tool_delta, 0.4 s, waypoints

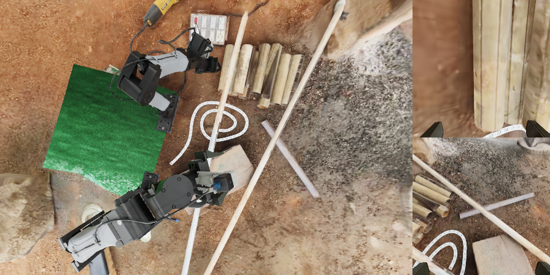R 52 443 -70, 84 50 22, 25 1 -97, 92. L 41 805 402, 58 79 17, 81 -55 -21, 75. Camera 957, 0 100 5, 100 0 0

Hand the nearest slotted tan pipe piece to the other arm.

R500500500500500500500 L485513597497500501499
